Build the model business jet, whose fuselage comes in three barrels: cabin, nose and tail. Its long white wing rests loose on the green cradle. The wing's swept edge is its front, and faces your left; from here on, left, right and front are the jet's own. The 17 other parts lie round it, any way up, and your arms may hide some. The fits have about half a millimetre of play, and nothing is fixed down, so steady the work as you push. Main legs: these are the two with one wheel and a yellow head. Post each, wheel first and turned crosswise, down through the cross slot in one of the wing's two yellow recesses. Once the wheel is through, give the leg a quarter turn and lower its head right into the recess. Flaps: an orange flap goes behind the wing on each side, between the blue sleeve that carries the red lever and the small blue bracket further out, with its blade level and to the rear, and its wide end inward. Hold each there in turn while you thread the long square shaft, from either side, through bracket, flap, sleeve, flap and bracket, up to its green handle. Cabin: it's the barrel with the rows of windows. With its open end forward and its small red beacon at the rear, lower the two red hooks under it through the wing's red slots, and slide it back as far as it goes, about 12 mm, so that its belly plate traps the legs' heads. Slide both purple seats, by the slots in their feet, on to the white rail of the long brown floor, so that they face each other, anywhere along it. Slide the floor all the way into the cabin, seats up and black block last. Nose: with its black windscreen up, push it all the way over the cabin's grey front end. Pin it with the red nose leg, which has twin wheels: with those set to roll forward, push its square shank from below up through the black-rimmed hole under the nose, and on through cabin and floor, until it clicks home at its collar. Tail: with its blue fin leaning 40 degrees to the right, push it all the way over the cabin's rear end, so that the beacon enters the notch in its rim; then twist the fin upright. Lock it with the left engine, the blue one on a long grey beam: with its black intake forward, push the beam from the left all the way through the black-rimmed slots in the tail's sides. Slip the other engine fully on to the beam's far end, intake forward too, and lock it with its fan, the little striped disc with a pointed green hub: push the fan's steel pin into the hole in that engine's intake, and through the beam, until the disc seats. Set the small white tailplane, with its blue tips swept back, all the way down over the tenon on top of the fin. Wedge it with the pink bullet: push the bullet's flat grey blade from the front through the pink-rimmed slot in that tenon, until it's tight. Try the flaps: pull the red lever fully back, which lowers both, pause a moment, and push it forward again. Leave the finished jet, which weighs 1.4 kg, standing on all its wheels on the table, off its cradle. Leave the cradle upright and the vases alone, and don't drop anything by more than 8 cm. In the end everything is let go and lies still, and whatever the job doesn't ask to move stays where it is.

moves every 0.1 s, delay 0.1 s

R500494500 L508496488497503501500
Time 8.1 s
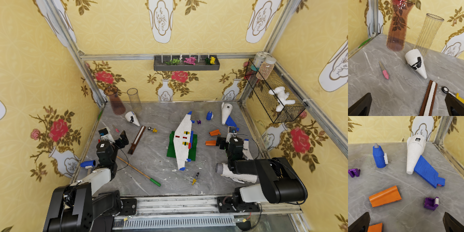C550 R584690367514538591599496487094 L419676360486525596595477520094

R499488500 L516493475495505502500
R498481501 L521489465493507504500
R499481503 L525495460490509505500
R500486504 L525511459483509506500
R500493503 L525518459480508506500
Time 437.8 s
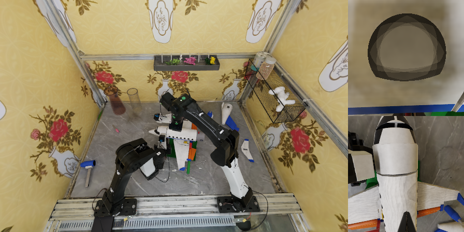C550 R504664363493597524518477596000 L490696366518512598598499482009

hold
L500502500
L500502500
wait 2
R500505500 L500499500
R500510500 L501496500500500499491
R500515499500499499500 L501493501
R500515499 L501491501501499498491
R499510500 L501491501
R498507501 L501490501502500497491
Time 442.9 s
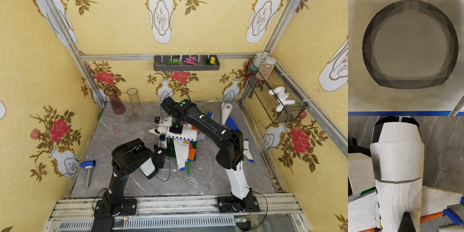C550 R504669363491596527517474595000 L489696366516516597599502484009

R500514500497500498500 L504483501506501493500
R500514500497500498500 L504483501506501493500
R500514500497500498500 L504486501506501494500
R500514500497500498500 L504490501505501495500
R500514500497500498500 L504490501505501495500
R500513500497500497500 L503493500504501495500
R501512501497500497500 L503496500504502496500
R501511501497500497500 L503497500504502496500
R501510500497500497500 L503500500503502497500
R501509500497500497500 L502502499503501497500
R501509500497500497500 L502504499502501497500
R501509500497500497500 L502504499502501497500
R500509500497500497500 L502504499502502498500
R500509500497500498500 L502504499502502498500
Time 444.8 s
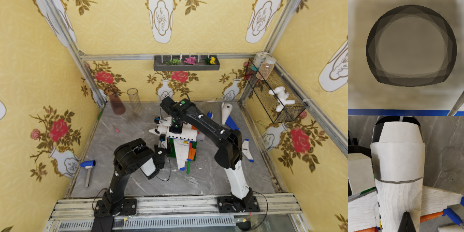C550 R504669363493596527517475595000 L489696366515514598599500485009

R501508500 L501502498
R501508500 L501502498
R501508500 L501503498
R501508500 L501504498
R501508500 L500504498
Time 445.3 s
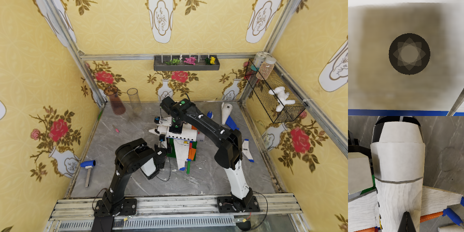C550 R504669363493596527517475595000 L490695367515512598599499485009

R501508500 L500505498
R502508500 L500506498498502502500
R502508500 L500506497498501502500
R501508500 L500506497498501503500
R501508500 L500506498498501503500
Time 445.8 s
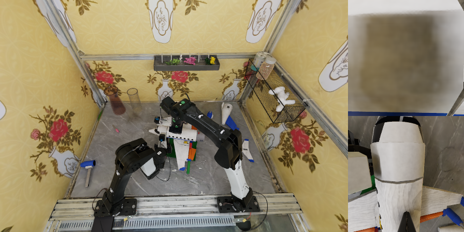C550 R504669363493596527517475595000 L490695367516511598599498484009

R501508500 L500507498498501503500
R502508500 L499504499
R501508500 L498501499498500501500
R501508500 L498498500
R501508500 L498496500499499500500
R502509500 L498493500
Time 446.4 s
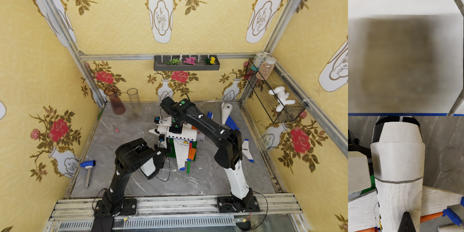C550 R504669363493596527516475595000 L490694367517510598599498483009

R503511500 L498490500500499499500
R502512500 L498488501
R502514500 L498487501500499498500
R502514499 L499488501
R502514499 L498488501
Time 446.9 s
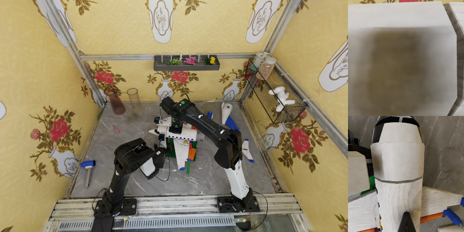C550 R504669363492596527516475595000 L490693367517510598598497483009

R502514499 L498489501
R502514500498501498500 L499489501
R502514500498501498500 L498489501
R502514500498501498500 L498489501
R502514500498501498500 L499489501
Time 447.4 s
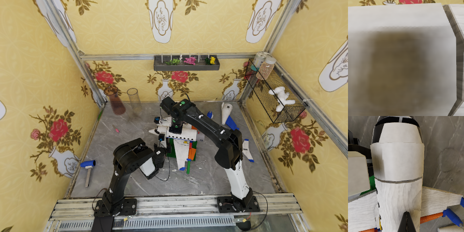C550 R504669363492596527516474595000 L490693367517511598598498483009

R502514500498501498500 L499490501501498498500
R501514500498501498500 L499491501502498497500
R501514500 L499491501503498497500
R502514500 L499491502503498497500
R502514500498501498500 L499491501503498497500
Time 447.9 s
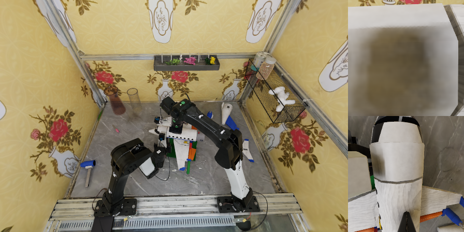C550 R504669363493596527516474595000 L490693366517513598599499483009

R502514500498501498500 L499491501503498497500
R502514500498501498500 L499491501503498497500
R502514500498501498500 L499491502503498497500
R502514500 L499491502503498497500
R502514500 L500492502503499497500
R502514500 L500492502503499497500
R501515500 L500490501503499497500
R501515500 L501488500503499497500
R501515500 L501486499503498497500
R501516501 L501484499503498496500
R501516501 L501484500503499496500
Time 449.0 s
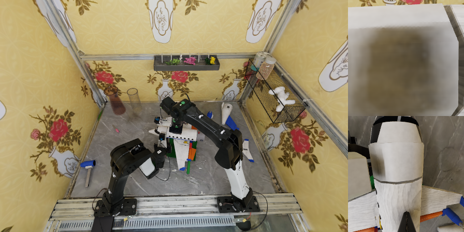C550 R504669363493596527516474595000 L490693366515514598599500484009

R501516501 L501485501504499496500
R501516501 L501485501504500495500
R501516501 L502485501505500495500
R501516501 L502485501505500495500
R501516501 L501484501505500495500
R502516501 L502484501505500495500
R502516501 L502485501505500495500
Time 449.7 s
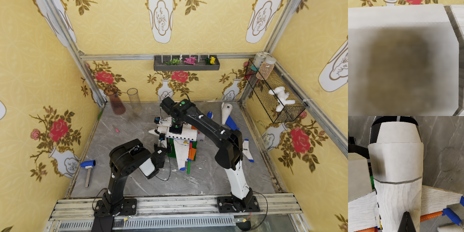C550 R504669363493596527516474595000 L489693366515515598599500485009

R501516501 L502485501505500495500
R501516501498501498500 L502485501505500495500
R501516501498501498500 L502485501505500495500
R502516501498501498500 L502485501505500495500
R501516501498501498500 L502485501505500494500
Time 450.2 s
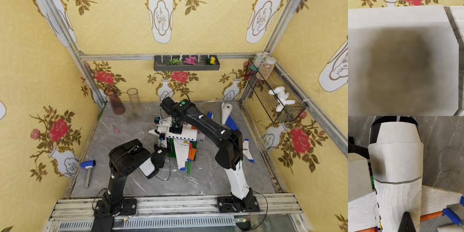C550 R504669363493596527516474595000 L489693366515515598599501485009

R501516501498501498500 L502485501505500494500
R501516501498501498500 L502485501505500494500
R501516501498501498500 L502486501505500494500
R501516501497501498500 L501489501504500495500
R501516501497501498500 L501493500503500496500
R501514501498501498500 L500495500503500497500
R501512501498501498500 L500498499502500498500
R501512501498501498500 L500499499
R501510502 L499502499501500499500
R501509502 L499505498
R501508502 L498507498500500500500
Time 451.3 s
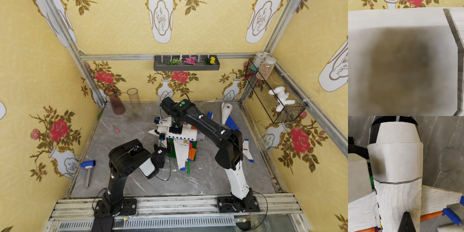C550 R504669363493596527516474595000 L489693366514515598599501486009

R501508501 L498506498
R501508501 L498506498
R501508501 L499506498
R501508502 L498506498
R501508502 L498506498
R501508502 L498506498
R500508501 L499506498
R500508501 L498506498
R501508501 L498506498
R501508502 L499506498
R501508502 L498506498
R501508502 L499506498
R500508501 L499506498
R500508501 L499503499
R501508501 L499499499501500498500
R501508502 L499497499
R501508502 L499495499502500497500
R501510502 L500492499503499497500
R501512502 L500490499503499496500
R500514501 L500487499504499495500
R500516501 L500485500504499495500
R501516501 L500485500504499495500
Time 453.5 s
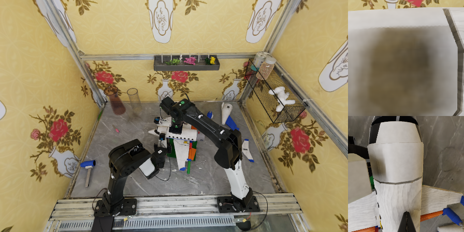C550 R504669363493596527516475595000 L489693366514515598599501486009

R501516502 L500485500504499495500
R501516502 L500485500504499495500
R501516502 L500485500504499495500
R501516501 L500485500504499495500
R501516501 L500485500505499495500
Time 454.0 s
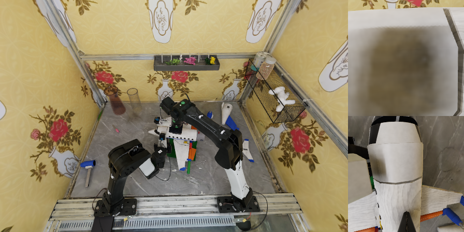C550 R504669363493596527516474595000 L489693365514515598599501486009

R501516501 L500485500505499495500
R501516502 L500485500505499495500
R501516501 L500485500505499494500
R501516501 L500485500505499494500
R501516501 L500485500505499494500
R501516502 L500485500505499495500
R501516501 L500485500505499495500
R502504501497501499490 L500493500502500497518
R502492501497500500500 L499501501500500500518
R502480499496500501500 L498506502498500502511
R503469496496499503500 L493510505497499503500
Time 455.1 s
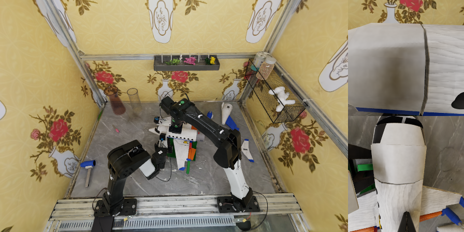C550 R503669363494597525516476596000 L491690365515513598599499485026

R504470495497499504500 L493511494497500503500
R507472493499499504500 L492514483497500504500
R508480492 L492518483496500505500
R506484493 L491521481495500506500
R505483496501501503500 L488522484494499506500
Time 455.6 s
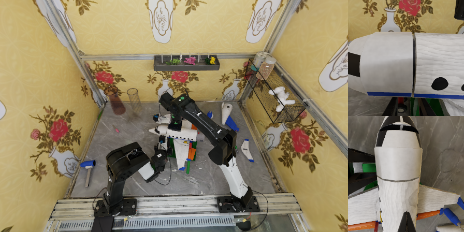C550 R503665363493597522515479597000 L492687359517509598599497483026

R504483496501501503500 L486523483494499506500
R504483497502501503500 L485529489492498508500
R502483499503501504500 L483540492490497512500
R501483500503500504500 L481553492486497517500
R500485500503500503500 L482561490484497521500
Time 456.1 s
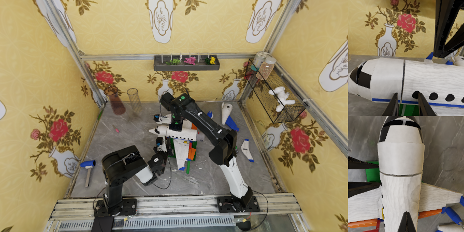C550 R504663362492597522515480597000 L493677355519497598597485481026

R500491500 L482562490484497522500
R499498500 L482561490484497522500
L481562490484497523500
R500503500 L481561492484497523500
R500502499 L482560495485497523500
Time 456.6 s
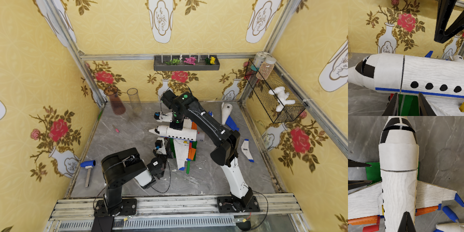C550 R504661363490597523516478596000 L492677351519498598597484481026

R500502499 L482560498485497523500
R500502499 L483561499485498523500
R500502500 L483561499485498523500
R501502500 L484561499485498523500
R501502500 L487558499485499522500
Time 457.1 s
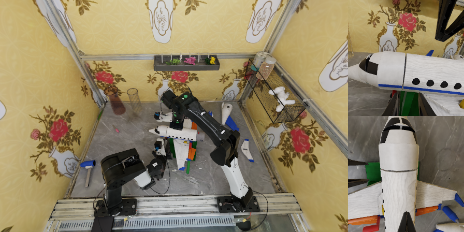C550 R504661362490597523516478596000 L491679350518500598597485482026

R500502500 L490552500487499521500
R500502500 L492544500488499518500
R501502500 L494536500490499516500
R501502501 L496528499492500513500
R501502501 L497521499493500510500
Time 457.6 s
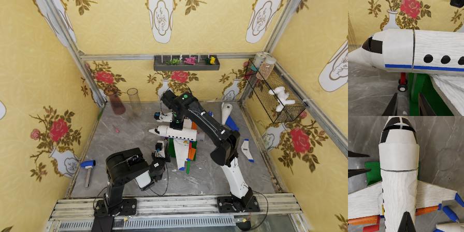C550 R504661362491597523516479596000 L489688350516509598599494484026

L498517499495500508500
L499513499496500506500
L499508499497500504500
L500505499498500503500
hold
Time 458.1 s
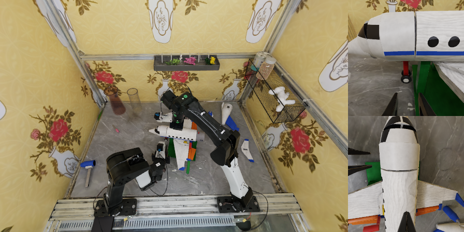C550 R504661362491597523516479596000 L488693350515515598599501484026

hold
L501497500
L501496500
L501496500
L501496500
L501496500
L502496500
L501496500
L501496500
R507491501500507504540 L501496501
R516482502501515507540 L501496500
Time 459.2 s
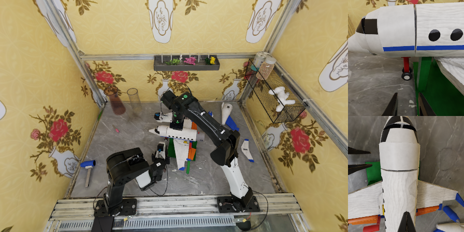C550 R505661362491597523516479596014 L488693350515516598599502485026

R525474504502521511540 L501497500
R529465506503525514540 L501497500
R529465508504526516540
R527470510504526516528
R528479512502526516512
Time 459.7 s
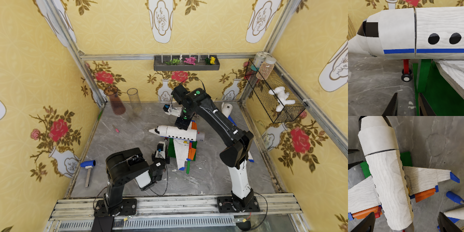C550 R517652365487595529544479588088 L488692350515515598599501484026

R528483515502526516505
R530486518503526517500
R531487520504525517500
R532488522505524517500
R532489525506524517500
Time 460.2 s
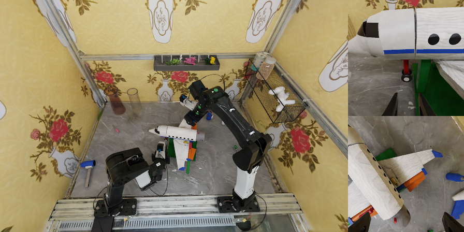C550 R532650371484593534572487569093 L488692350515515598599501485026

R519490519506517514500
R519493520506516514500
R521495522506517514500
R518495520506514513500
R525496524507516513500
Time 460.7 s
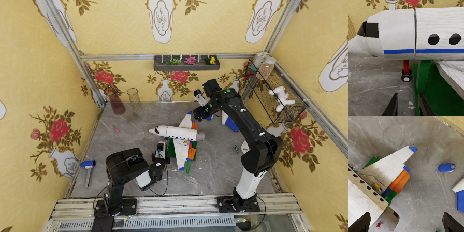C550 R544652378482590541587495549093 L488692350515515598599501485026

R525497525508516513500
R522497523507514513500
R525498525508515513500
R525500527509515513500
R525501526508515513500
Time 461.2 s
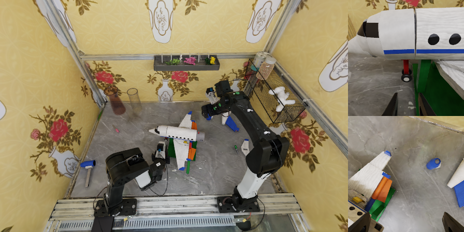C550 R556656385482586547595503531093 L488692350515515598599501485026

R527502528509515513500
R527502530510515513500
R528506531510514513500
R528508532510514512500
R527510533510514512500
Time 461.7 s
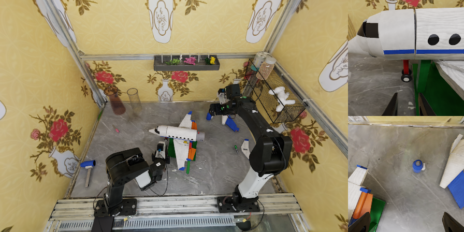C550 R570662393482581555598513512093 L488692350515515598599501485026

R527514534509514512500
R518513528507510510500
R519517529506510509500
R520520529506510509500
R525523532507511510500
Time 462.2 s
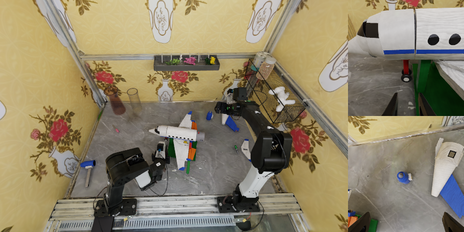C550 R579668401484576563598522498093 L488692350515515598599501484026

R521520526506509509500
R519519525506509508500
R516516525507508508500
R518518527507509508500
R521523527506509509500
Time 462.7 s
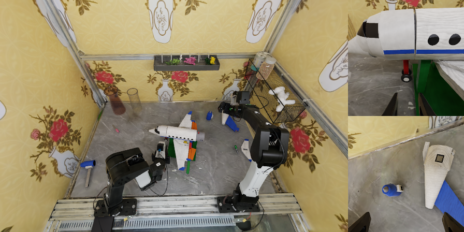C550 R587676408486572568595530488093 L488692350515515598599501484026

R521523524506509508500
R518520522506507507500
R514517521506506506500
R513515521506506506500
R514516521506506506500
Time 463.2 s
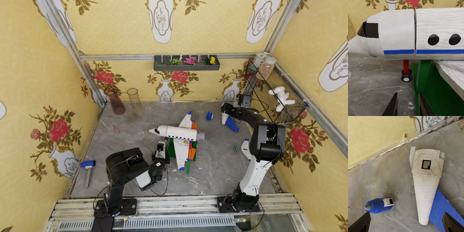C550 R595684413489569571591536480093 L488692350515515598599501484026

R515517520505506506500
R515518520505506506500
R515518520505506506500
R514515520506506505500
R512510520506505505500
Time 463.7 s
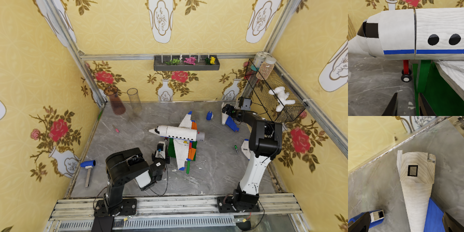C550 R600692417491568573587541473093 L488692350515515598599501484026

R511506519507504504500
R508501516506503503500
R507500516506503503500
R507500516506502503500
R508502516505502503500
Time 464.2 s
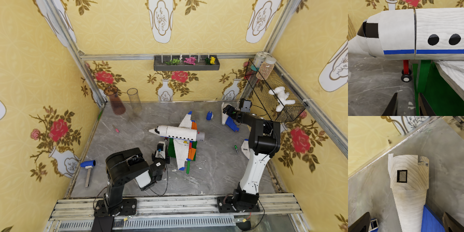C550 R602695419492566575585544471093 L488692350515515598599501484026

R509504516505503502500
R509502516505503502500
R507499515506502502500
R506497514505502501500
R506496513505501501500
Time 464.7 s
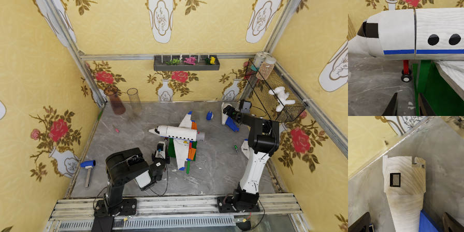C550 R603698420492566575584546469093 L488692350515515598599501484026

R505496513505501501500
R505496512505501501500
R504496512504501501500
R503497510503501501500
R502497506
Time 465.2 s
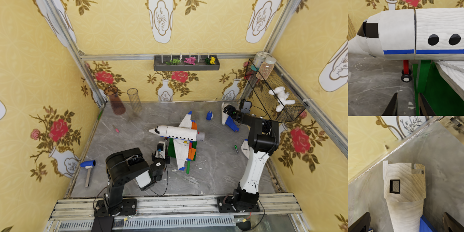C550 R604697423493563577583547469093 L488692350515515598599501484026

R500498503
hold
hold
hold
R500507508497498501500
R500512516495497502500
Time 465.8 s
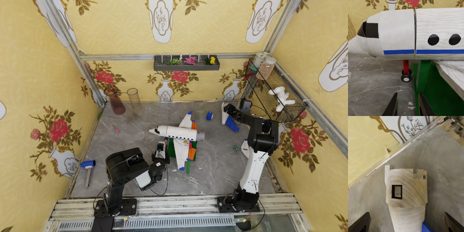C550 R605696425492562578583548470093 L488692350515515598599501484026

R500515516494496502500
R497519509492496502500
R494520503492497502500
R494517502493497501500
R493514501494497501500
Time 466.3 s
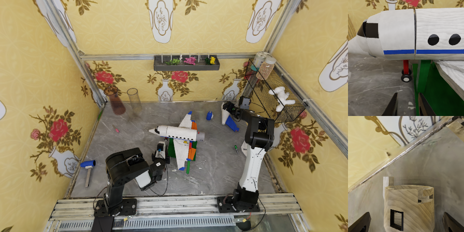C550 R605700432489564576582549471093 L488692350515515598599501484026

R494513501495497500500
R494512501496498500500
R495512502496498500500
R494513502496498500500
R494511501497498499500
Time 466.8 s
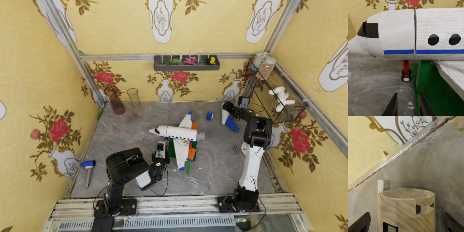C550 R605703435488565575582549470093 L488692350515515598599501484026

R493509498497498499500
R493507496497498499500
R493506496497498499500
R493506497497498499500
R493506496497498499500
R493505497497498499500
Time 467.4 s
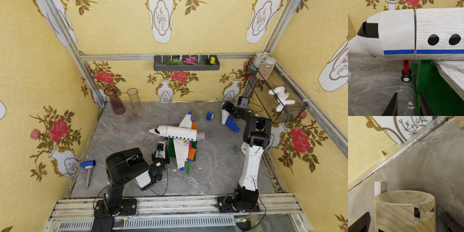C550 R605704435488566574582549470093 L488692350515515598599501484026

R495504498498499499461
R498503498498499500461
R501502499499500500479
R501501499499500500487
R501501500500501500487
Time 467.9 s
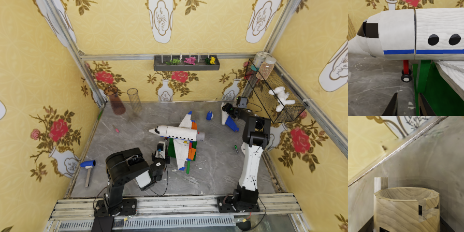C550 R603704434487567573583548471068 L488692350515515598599501484026

R501501500500501500487
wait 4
R495490498 L494488495500506505540
R489479497 L488475489500511510540
R484469491500499500490 L484466484499516515540
R478459485 L483468483499518519527
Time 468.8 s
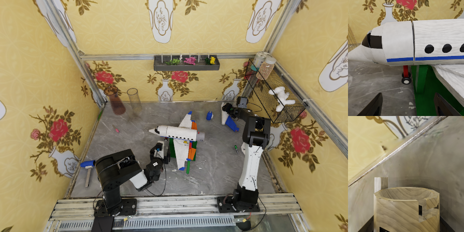C550 R603704434488568572583547469068 L485682347522513597597502478074

R479456472501495498490 L489486485496519523518
R485454463504493495490 L492504486494518526500
R493453459507491493490 L495516487492517527500
R498457473509492494490 L498522489492513523500
R497457477511490494490 L498517491493513520500
